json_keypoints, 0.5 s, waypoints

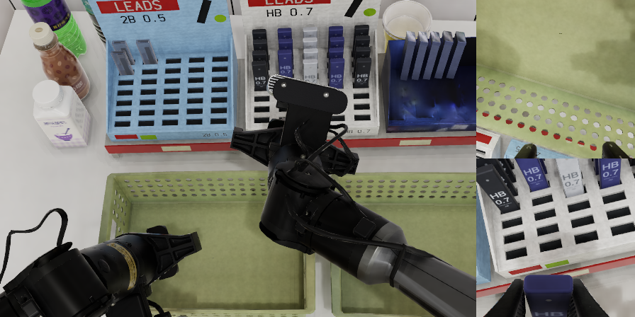R 382 38 186, 73 8 -68, -9 -97 -21, 19. L 216 185 184, 46 -9 -88, -27 93 -24, 30. Camera -3 -3 879, 44 14 -89, 10 -99 -10
{"right": {"points": [294.5, 28.5, 267.3, 383.8, 57.2, 189.9, 380.4, 19.1, 181.8]}, "left": {"points": [159.9, 195.4, 289.6, 208.8, 208.0, 177.9, 222.4, 161.3, 189.8]}}

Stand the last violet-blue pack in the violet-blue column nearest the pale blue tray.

{"right": {"points": [303.2, 37.8, 255.6, 397.3, 59.6, 183.2, 397.6, 32.3, 180.5]}, "left": {"points": [157.1, 198.3, 292.3, 188.0, 182.8, 174.6, 231.9, 174.1, 198.1]}}
